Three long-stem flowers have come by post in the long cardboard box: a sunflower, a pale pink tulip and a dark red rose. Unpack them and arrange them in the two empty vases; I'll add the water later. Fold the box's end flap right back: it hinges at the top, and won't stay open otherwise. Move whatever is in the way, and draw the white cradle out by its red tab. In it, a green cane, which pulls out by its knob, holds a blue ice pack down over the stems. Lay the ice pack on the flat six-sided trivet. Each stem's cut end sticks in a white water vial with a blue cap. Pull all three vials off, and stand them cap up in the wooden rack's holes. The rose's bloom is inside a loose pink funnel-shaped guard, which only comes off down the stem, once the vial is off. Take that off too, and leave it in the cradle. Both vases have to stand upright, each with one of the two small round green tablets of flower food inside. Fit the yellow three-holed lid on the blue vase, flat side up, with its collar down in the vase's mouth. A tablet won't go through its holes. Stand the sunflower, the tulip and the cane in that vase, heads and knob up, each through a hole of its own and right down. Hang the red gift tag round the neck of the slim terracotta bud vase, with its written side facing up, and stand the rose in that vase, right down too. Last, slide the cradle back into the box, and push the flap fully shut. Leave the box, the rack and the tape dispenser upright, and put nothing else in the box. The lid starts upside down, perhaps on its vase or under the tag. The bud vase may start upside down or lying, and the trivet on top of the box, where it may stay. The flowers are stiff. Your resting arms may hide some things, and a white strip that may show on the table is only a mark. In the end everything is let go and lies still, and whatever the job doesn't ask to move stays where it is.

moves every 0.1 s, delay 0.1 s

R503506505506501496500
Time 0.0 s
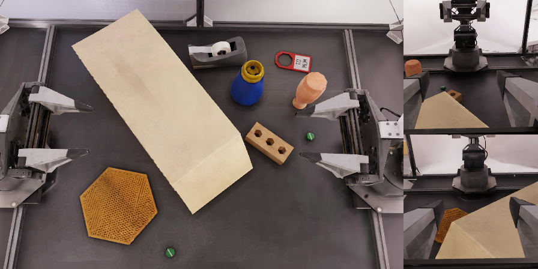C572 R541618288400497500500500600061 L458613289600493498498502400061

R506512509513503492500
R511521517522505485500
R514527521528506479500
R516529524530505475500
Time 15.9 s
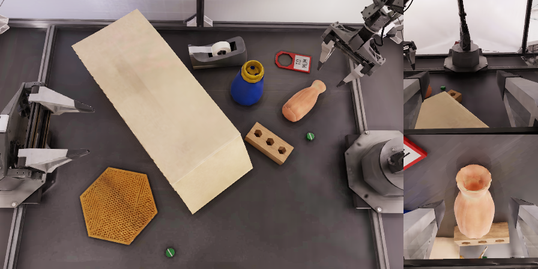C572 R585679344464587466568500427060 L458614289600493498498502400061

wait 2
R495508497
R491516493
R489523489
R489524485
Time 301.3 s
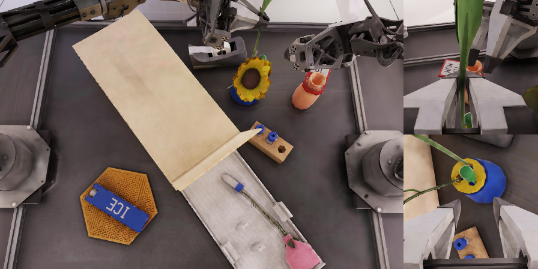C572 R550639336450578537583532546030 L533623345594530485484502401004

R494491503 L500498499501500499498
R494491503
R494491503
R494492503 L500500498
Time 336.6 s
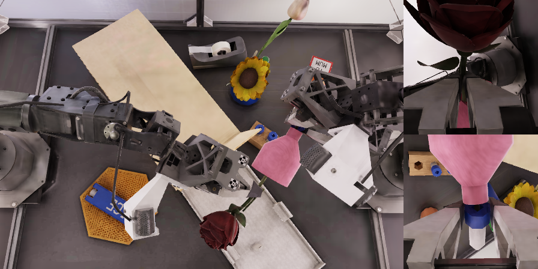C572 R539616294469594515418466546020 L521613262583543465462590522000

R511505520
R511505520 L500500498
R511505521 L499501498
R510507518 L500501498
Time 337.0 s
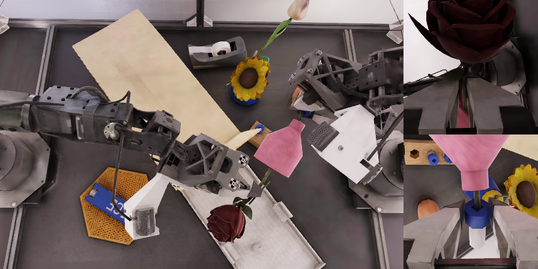C572 R542616299469594516419465546020 L521613262583543465462590522000

R509507516
R505504509
R502502503500499499490
R500502500
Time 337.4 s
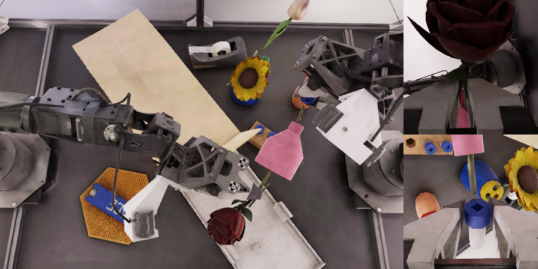C572 R544616304469594516419465547020 L521613262583543464462590522000

R500502500
R501503500
R501502500
R501502500
R500502500
R500502500
R501503500
R501502500
R501502500
R501502500
R500502500
R501503500
R501502500
R500502500
R500502500
R501502500
R501502500
R504505506497503503490
R507509513495505507490
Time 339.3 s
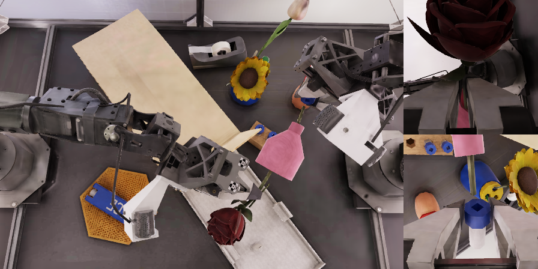C572 R544616304468594515419465546021 L521613262583543464462590522000

R506515511490512515490
R503520504486517522490
R501523498483519525490
R500524497481521526490
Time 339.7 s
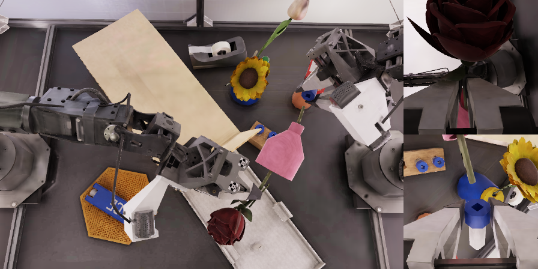C572 R545621306448585510438454564021 L521613262583543464462590522000

R500524498480522525490
R500524498479522525490
R500525498478522525490
R501525498478523524490
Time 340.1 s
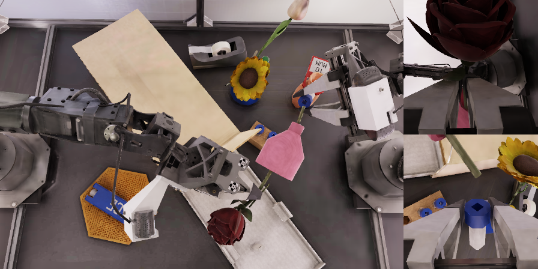C572 R546628306425565509473457586021 L521613262583543464462590522000

R501527499477523523490
R500528498476521523490
R501530497475521521490
R502530497473521520490
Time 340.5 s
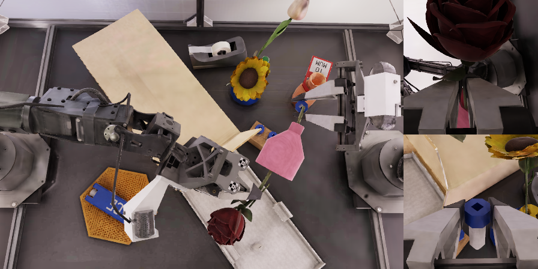C572 R546634306413546516505477597021 L521613262583543464462590522000

R502533496473521518490
R503535498472522516490
R503535499478520509490
R504534499483517503490
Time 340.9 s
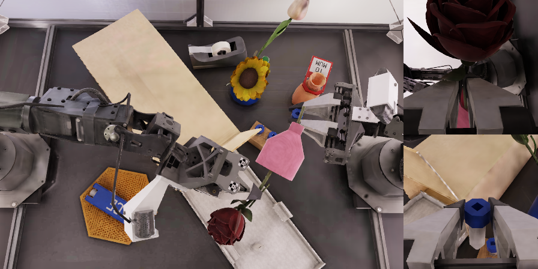C572 R546643305408530526531514594021 L521613262583543464462590522000

R504531500487516501490
R505530500488515501490
R505530499496515498490
R505530500502516495490
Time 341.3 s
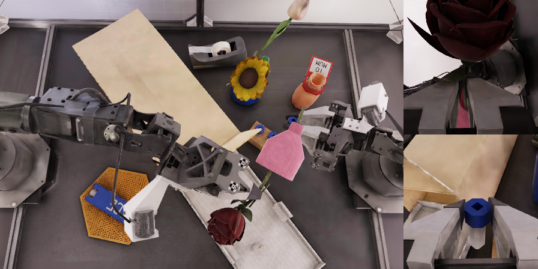C572 R547654304414532540550534580021 L521613262583543464462590522000

R506528499506516494490
R505526500507517494490
R503526500515514490490
R502528500522511484490
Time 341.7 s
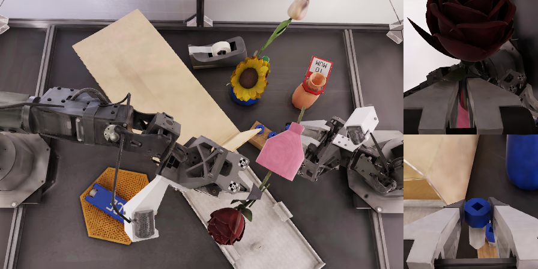C572 R549663304426535557566525571021 L521613262583543464462590522000

R502528500518506487490
R501527499511503492490
R501517500505501497490
R501507500503500499490
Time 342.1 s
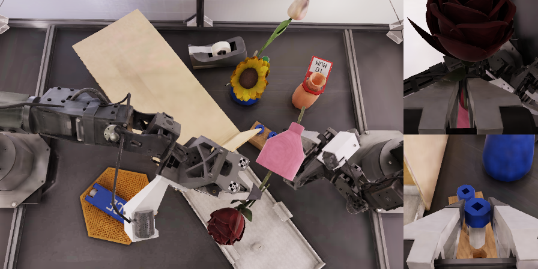C572 R550673304437534569574503567021 L521613262583543464462590522000

hold
hold
hold
hold
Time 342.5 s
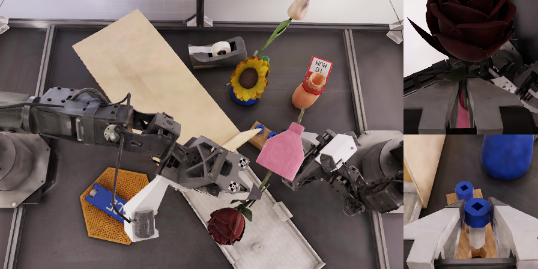C572 R549673304437534570574502567021 L521613262583543464462590522000

R501508500501499498490
R503515501501500497490
R504518501501500497490
R504517500
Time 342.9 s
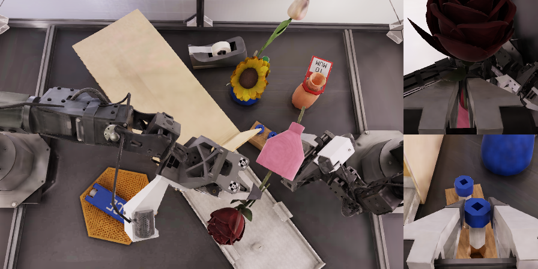C572 R550676304437534570574501567021 L521613262583543464462590522000

R504516499
R504516499
R502511500500501499490
R499504499500501500490
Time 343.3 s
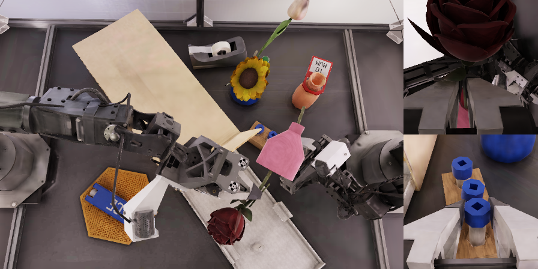C572 R550681303437534570574500567021 L521613262583543464462590522000

R499502499
R500502500
R501502500
R501502500
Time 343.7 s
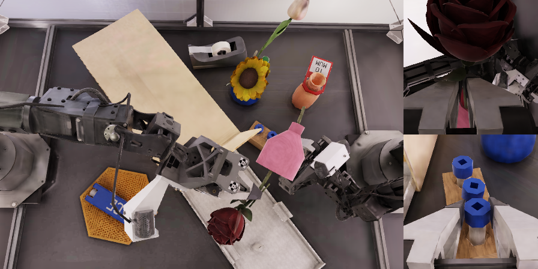C572 R550681303437533570575500567021 L521613262583543464462590522000

R501502500
R501502500
hold
R501502500
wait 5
R501501500499500500514
R501501500499500500511
R501501501500500500508
hold
hold
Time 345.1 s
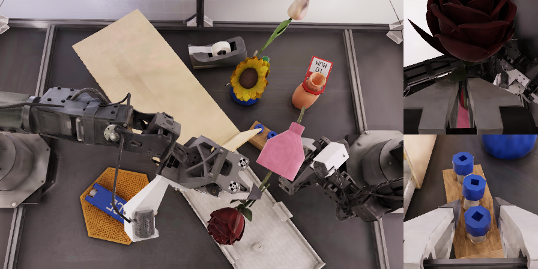C572 R550682302437535570575501567030 L521613262583543464462590522000

R500498501
R500498501
R500498501
R500498501
R500498501
R500498501
R501499501
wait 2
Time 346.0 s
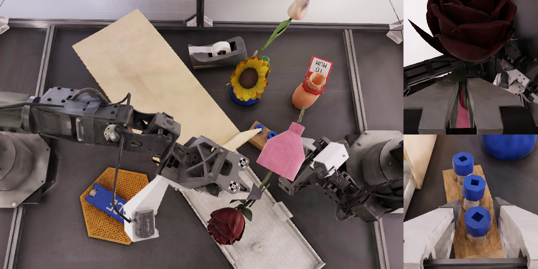C572 R550682302437534570575501567030 L521613262583543464462590522000

hold
R508490493
R515482486
R512466473492497507500
R508455467485495514500
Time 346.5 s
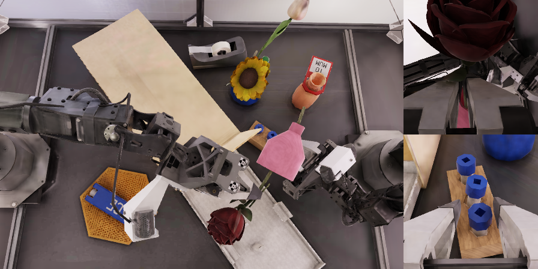C572 R552678298436534569574503567030 L521613262583543464462590522000

R499448465479494521500
R491446464475493525500
R485443462473494525500
R481438457471495526500
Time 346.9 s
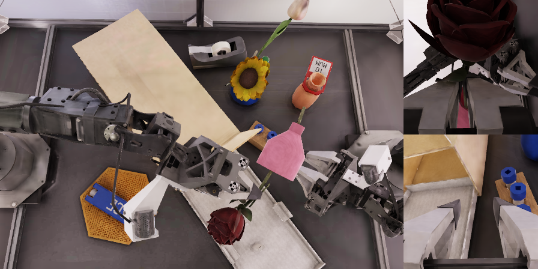C572 R551660286423531556564539567030 L521613262583543464462590522000

R479436454472495524500
R478435454474496522500
R478434453476497520500
R478432453478498519500
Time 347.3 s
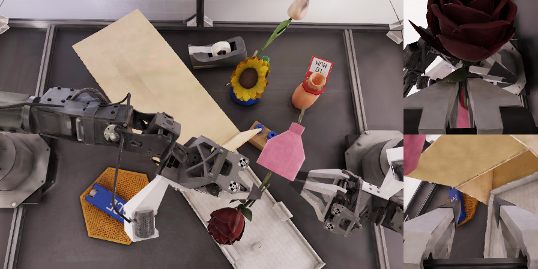C572 R544640271413524543545574549030 L521613262583543464462590522000

R479432453478499518500
R478432454478500518500
R480444469478507522500
R482455483479514526500
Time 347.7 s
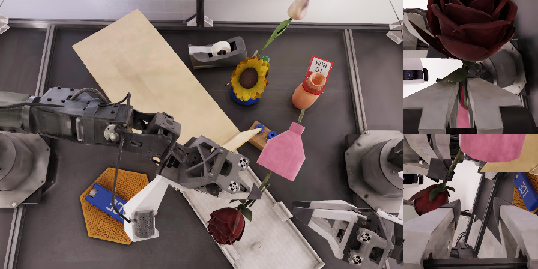C572 R536618256409515540526593524030 L521613262583543464462590522000

R487479507486519529500
R491497524493521529500
R495506531499518523500
R498511528503514517500
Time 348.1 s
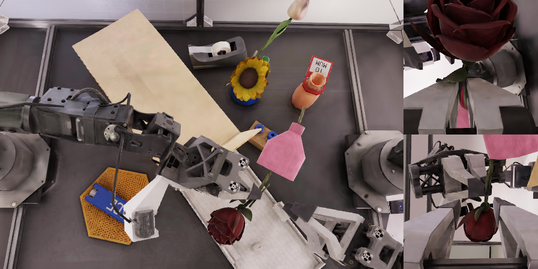C572 R532613259419494558495600504030 L521613262583543464462590522000

R499507516504507509500
R498502507503502503500
R498499501
R498499500
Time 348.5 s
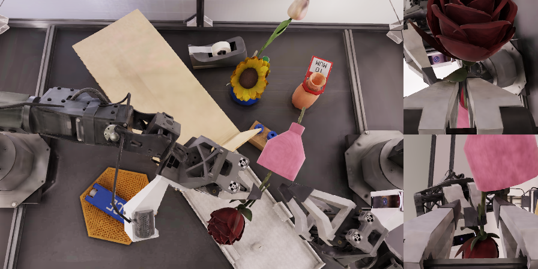C572 R532615264426484566485599507030 L521613262583543464462590522000

R498499500
R498499500
R498499500
hold
hold
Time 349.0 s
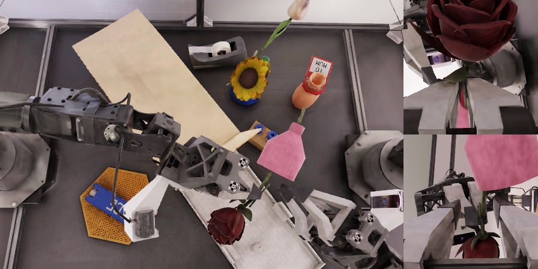C572 R532615264426484565485599507030 L521613262583543464462590522000

hold
hold
hold
hold
hold
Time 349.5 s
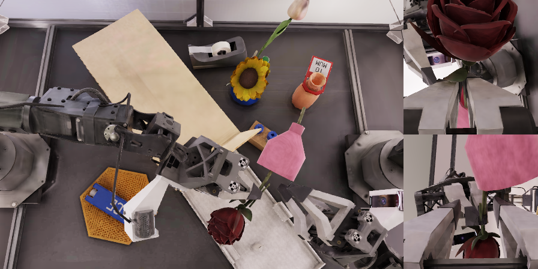C572 R532615264426484565485599507030 L521613262583543464462590522000

hold
R495502502
R489504503
R487503506
R487501506
R488497507
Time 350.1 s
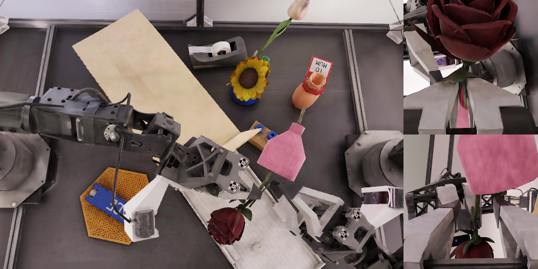C572 R528616266426484565486599509030 L521613262583543464462590522000

R489495507
R489494506
R489492507498500503500
R492492504498500503500
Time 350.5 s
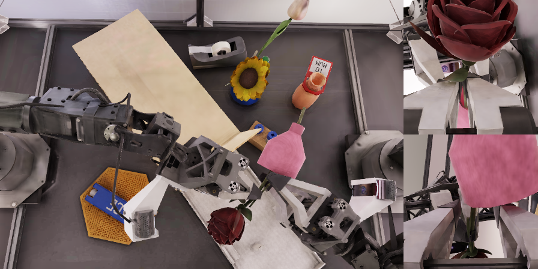C572 R525616269426484565487599510030 L521613262583543464462590522000

R496492501497500503500
R498494498497500502500
R499494497497500502500
R500497498498500502500
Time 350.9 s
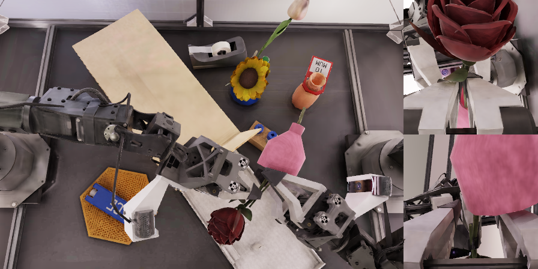C572 R523615270426483565486599509030 L521613262583543464462590522000

R500498498499499501500
R500498499
R500498499
R501498499
R501498499
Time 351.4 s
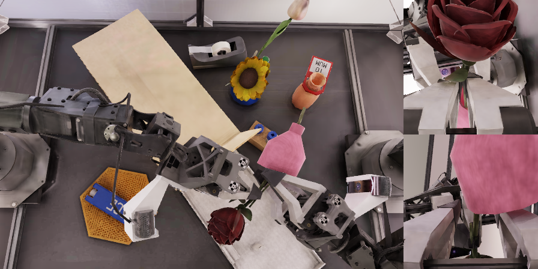C572 R523615270426483565486599509030 L521613262583543464462590522000

R501498499
R501498499
R501498499
R501498500
R501498500
R501498500
R501498500
hold
R501498500
R500498498499500501470
R498499496499500501470
R499498496499500501484
R499499497
